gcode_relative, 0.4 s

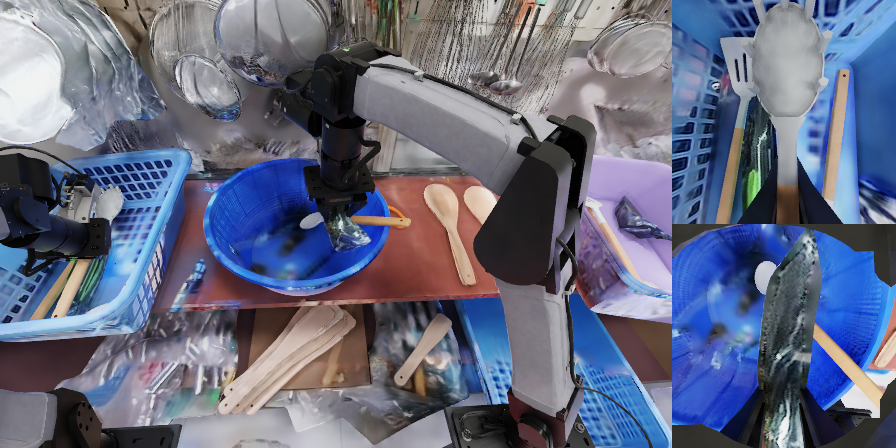R 311 -41 167, 6 3 -100, 16 -99 -2, 33. L 335 409 72, 52 10 -85, 10 -99 -6, 12. Camera -69 -5 558, 67 -6 -74, -6 -100 3

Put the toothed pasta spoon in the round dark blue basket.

T1 G91 G1 X-19.5 Y-96.9 Z26.9 A0.4 B-0.8 C0.3 S0.0
T2 G91 G1 X1.3 Y12.3 Z13.9 A0.4 B-1.4 C1.3 S0.0
